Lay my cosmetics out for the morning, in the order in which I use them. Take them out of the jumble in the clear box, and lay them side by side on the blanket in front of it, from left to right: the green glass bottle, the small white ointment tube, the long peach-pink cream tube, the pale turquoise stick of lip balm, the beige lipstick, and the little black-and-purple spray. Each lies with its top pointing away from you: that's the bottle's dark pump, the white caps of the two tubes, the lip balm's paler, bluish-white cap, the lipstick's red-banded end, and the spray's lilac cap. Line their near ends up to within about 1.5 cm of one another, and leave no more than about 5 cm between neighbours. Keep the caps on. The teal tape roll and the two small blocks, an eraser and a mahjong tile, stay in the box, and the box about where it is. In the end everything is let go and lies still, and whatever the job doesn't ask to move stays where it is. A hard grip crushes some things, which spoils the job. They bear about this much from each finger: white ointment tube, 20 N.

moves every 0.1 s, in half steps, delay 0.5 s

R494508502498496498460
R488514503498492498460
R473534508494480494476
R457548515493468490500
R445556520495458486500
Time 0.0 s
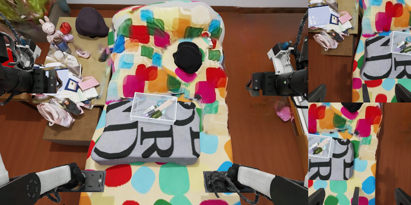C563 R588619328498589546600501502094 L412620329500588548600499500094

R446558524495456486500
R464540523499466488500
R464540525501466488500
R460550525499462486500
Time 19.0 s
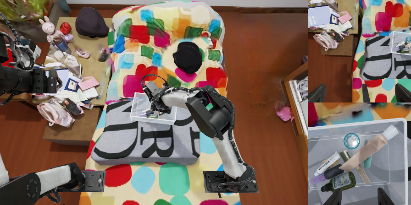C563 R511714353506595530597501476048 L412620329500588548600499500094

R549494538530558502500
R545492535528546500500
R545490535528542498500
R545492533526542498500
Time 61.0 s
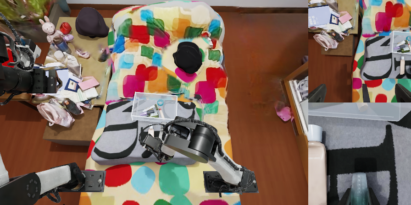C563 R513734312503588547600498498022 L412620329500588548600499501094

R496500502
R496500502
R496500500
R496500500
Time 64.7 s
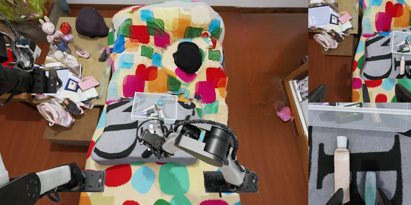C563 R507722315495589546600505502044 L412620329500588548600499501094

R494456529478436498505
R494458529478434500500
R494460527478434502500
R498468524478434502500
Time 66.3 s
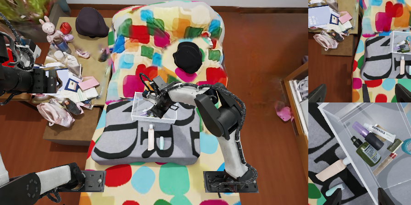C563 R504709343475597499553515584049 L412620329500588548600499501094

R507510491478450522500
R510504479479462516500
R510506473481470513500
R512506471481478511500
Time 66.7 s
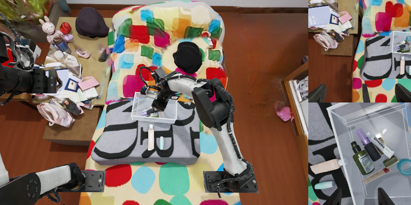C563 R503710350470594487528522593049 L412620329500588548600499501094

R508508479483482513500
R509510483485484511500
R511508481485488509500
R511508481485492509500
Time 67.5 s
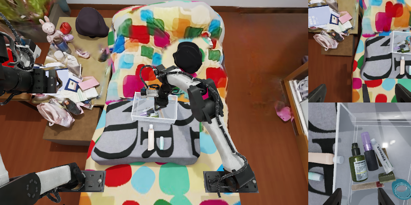C563 R503716354466590472498529596049 L412620329500588548600499501094

R509494481486498505500
R511492481486498505500
R511492481486498505500
R511492481486498505500
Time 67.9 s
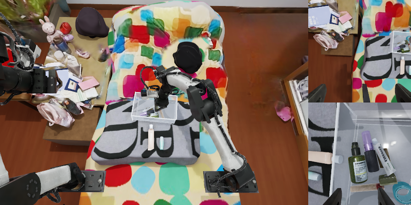C563 R503718354465589471495530595049 L412620329500588548600499501094

R509494481486498505500
R509494481486498505500
R509494483488498505500
R509496483490498503500
R507496483490498503500
R507496485490500503500
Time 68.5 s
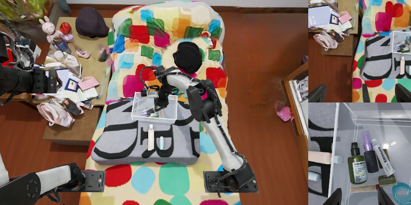C563 R503718354465589470495530595049 L412620329500588548600499501094

R507496483490500503500
R507496483490500503500
R507496485490500503500
R507496485490498503500
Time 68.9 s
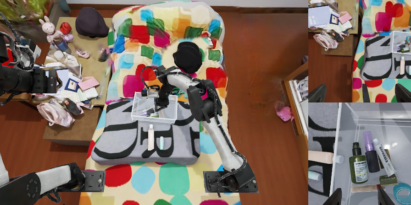C563 R503718354464588469494531595049 L412620329500588548600499501094

R507496485490500503500
R507496485490500503500
R507496485490500503500
R507496485490500503500
R507498485490500503500
R507496485490500503500
R509496485490500503500
R509496485492500503500
R509498485490500501500
R507504487492500503509
R507512489492500503509
R507522489492500503505
R505532490492500503500
R505536490492500503495
R502536494496500504495
R500530496498500506500
R498528496498500506500
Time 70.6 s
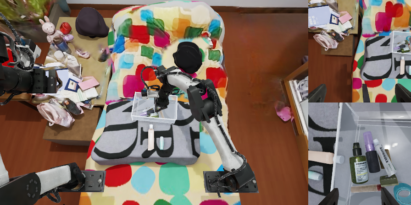C563 R503718354464588469494531595057 L412620329500588548600499501094

R501530490496500506500
R505536484494500504500
R504536480494500504500
R503532480494500504500
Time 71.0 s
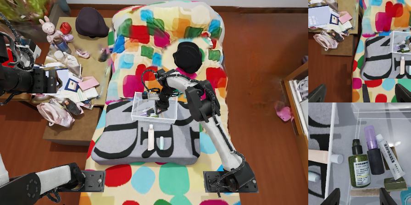C563 R504724352465588466494534594053 L412620329500588548600499501094

R503530482494500504500
R501528482494500504500
R501528480494500504500
R500526478492500503500
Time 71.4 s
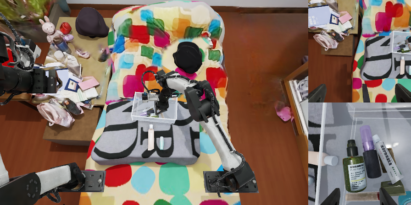C563 R503727353464588468494532594053 L412620329500588548600499501094

R501524480492500503500
R501522480494500502500
R501518482494500504500
R499518484494500504500
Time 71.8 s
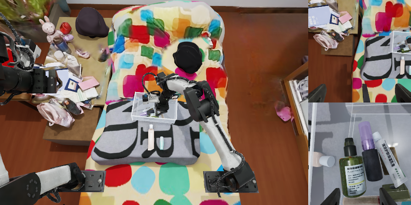C563 R504730352464588468494532595053 L412620329500588548600499501094

R499516486
R499516486
R499516486
R501514486
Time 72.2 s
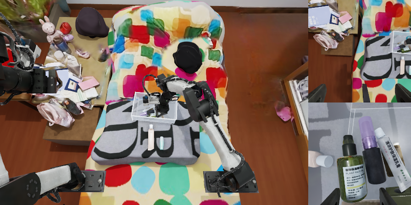C563 R504733351464588467494533594053 L412620329500588548600499501094

R501514486
R501514488
R501514486
R501514486
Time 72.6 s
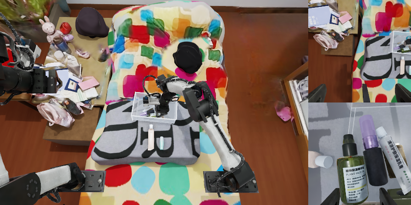C563 R504734351464587467494533594053 L412620329500588548600499501094

R501514486
R501512488
R501512488
R501510488
R501508490
R501508490
R501506490
R499506490
R499506490
R501506490
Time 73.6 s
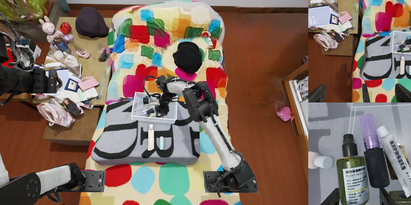C563 R504734350463587467494533594053 L412620329500588548600499501094

R501506490
R501506490
R501508490
R501506490
R499506490
R499504492
R499504492
R501504492
R501502492
R501502492
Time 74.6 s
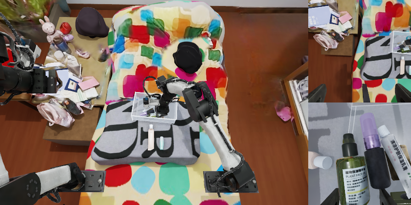C563 R504735350463587467494533594053 L412620329500588548600499501094

R499502492
R499502492498500500494
R499500492498500500494
R502502494498500500488
R502500496498500500488
R502498498498500500488
R502500496498500500488
R500498496498500500494
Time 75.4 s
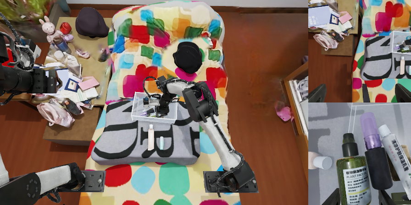C563 R504735350463587467494534594049 L412620329500588548600499501094

R500498496498500500494
R502498498498500500494
R502498498498500500504
R502496498
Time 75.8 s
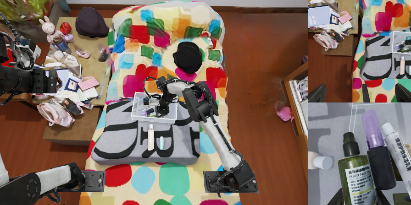C563 R504735349463587466494534594041 L412620329500588548600499501094

R502496498
R502494500
R502492502
R504488502
R504486504
R507480508
R509476509
R511462511
R513450511
R513428509
R511404509
R505384512
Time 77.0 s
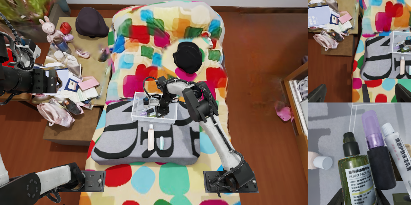C563 R504735350463587466494534594041 L412620329500588548600499501094

R499364516
R497366520506498504500
R497380518506498506500
R499406514506498504500
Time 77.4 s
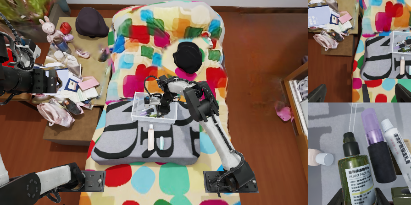C563 R506734350464586465495536593041 L412620329500588548600499501094

R501426510
R503436508
R501436510
R501436512
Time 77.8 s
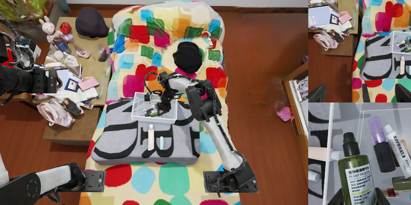C563 R506725350464586464495537593041 L412620329500588548600499501094

R501436512
R501436512504498504500
R501436512504498504500
R499436512506498504500
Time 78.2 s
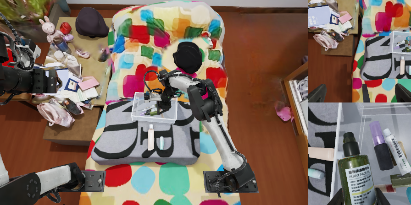C563 R506723350464586464495537593041 L412620329500588548600499501094

R499436514506498504500
R499438514506500504500
R499438514506500504500
R499436514506500504500
R499438514506498504500
R499438514506500504500
R499436514506500504500
R499436514506500504500
R499438514506500504500
R499438514506500504500
R499438514506500504500
R499438514506500504500
R499436514506500504500
R499440514506498504500
R501454510
R500472506
R500478504
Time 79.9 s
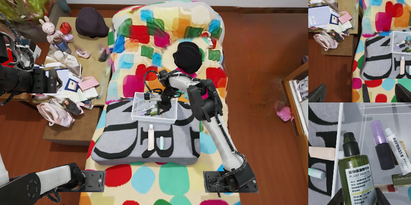C563 R506722350464586463495537593041 L412620329500588548600499501094

R500478506
R500478506
R498460502502502500500
R496444500504506498500
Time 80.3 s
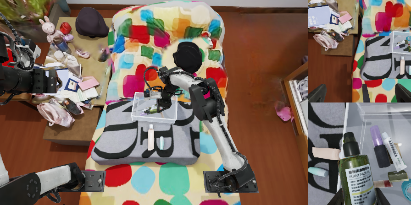C563 R506718351463586465494535593041 L412620329500588548600499501094

R485428487503518492500
R478420472505530484500
R469432464506542477500
R455450465510546475500
R452470470512552477500
R456482475514558477500
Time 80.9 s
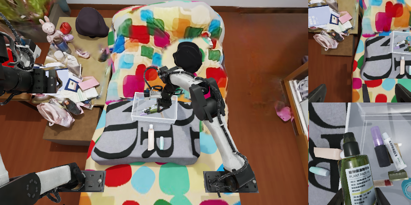C563 R506715351463586465496536593041 L412620329500588548600499501094

R460488481516562479500
R457486487521562480500
R453484489523562484500
R451486490525564486500
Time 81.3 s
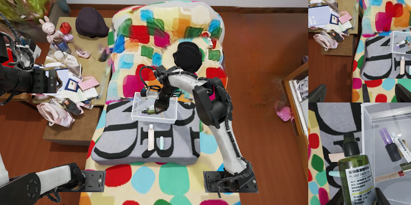C563 R503705343468590470514535592041 L412620329500588548600499501094

R453488489525564488500
R453492489527566490500
R453494489527566492500
R451494492530568494500
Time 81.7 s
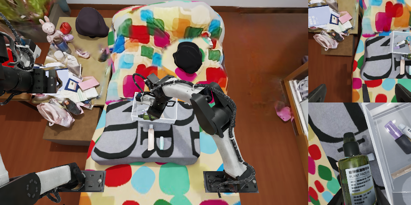C563 R498705334474594479541530586041 L412620329500588548600499501094

R451494492530568496500
R451494492532568500500
R453496491532568502500
R453498491534568503500
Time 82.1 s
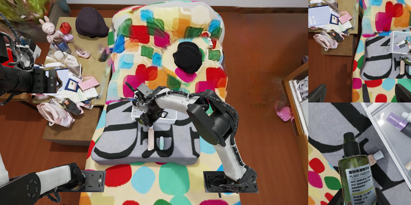C563 R493705326481598490564520574041 L412620329500588548600499501094

R451500492536568505500
R453508491536568505500
R459520489535568505500
R461532491535566507500
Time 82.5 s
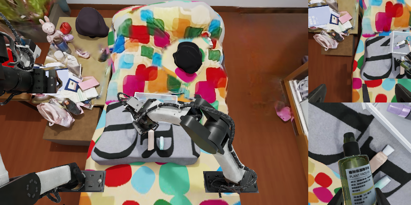C563 R487708318487599502582510556041 L412620329500588548600499501094

R464544495533564508500
R462546497533560508500
R460544501535556509500
R460544503535550511500
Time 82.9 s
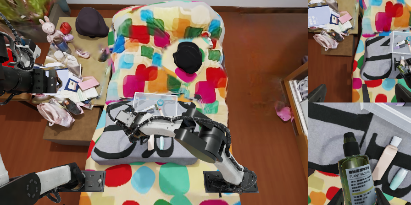C563 R481708311490598515594504533041 L412620329500588548600499501094

R466550503533546512500
R470556504531542512500
R475558510529534510500
R477554514527528508500
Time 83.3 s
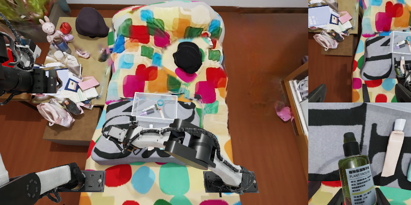C563 R477714305496597525600501509041 L412620329500588548600499501094

R481542517525522508500
R481534519523516508500
R485528519523512506500
R485528519521508506500
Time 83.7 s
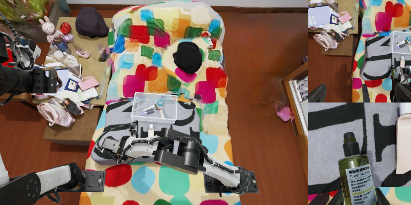C563 R473722301499594533600504491041 L412620329500588548600499501094

R485524519520506504500
R487524517520506504500
R489526517518504503500
R489522517518504503500
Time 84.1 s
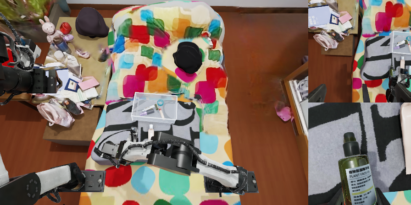C563 R472728301501593536598506483041 L412620329500588548600499501094

R489520517518504503500
R489516517518504503500
R489516517518504503500
R491516517518504503500
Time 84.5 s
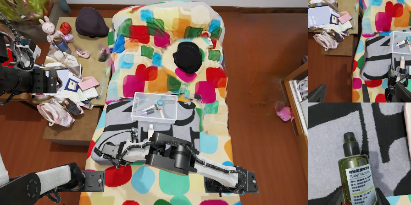C563 R471731301501593537598507482041 L412620329500588548600499501094

R491516517518504503500
R493514517518504503500
R493514517518504503500
R493514517518504501500
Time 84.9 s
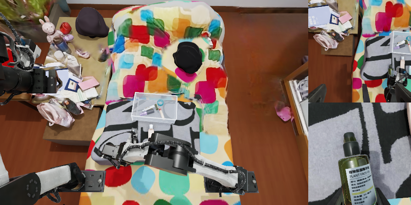C563 R471732301501593537598507481041 L412620329500588548600499501094

R495514516518504501500
R495512516518504501500
R495512516518502501500
R495512516518502501500
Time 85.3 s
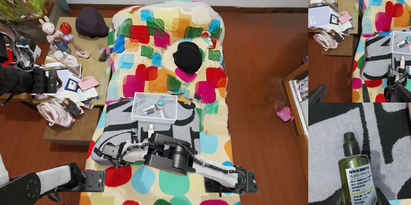C563 R471732301500593537598507481041 L412620329500588548600499501094

R495512516518502501500
R497512516518502501500
R497512516518502501500
R497510514516504501500
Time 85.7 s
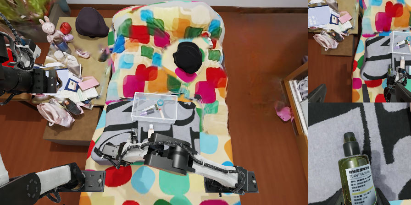C563 R470733301500593537598508481041 L412620329500588548600499501094

R499508514514504499500
R499506514514504499500
R499506512514502499500
R499504512514502499500
R499504512514502499500
R499506512512502499500
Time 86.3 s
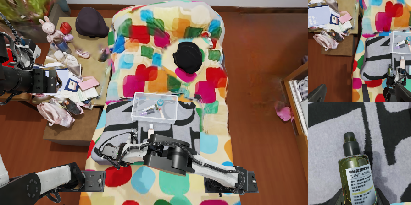C563 R470733301499592539598508481041 L412620329500588548600499501094

R499506514512502499500
R499506514512502499500
R499504514512504499500
R499506514512502499500
R499506514512502499500
R501506512512502499500
R501506512512502499500
R501506514512504499500
R501506514512502499500
R501506514512502499514
R501506514512504499505
R501506512512502499500
R501506512512502499495
R501506512512502499500
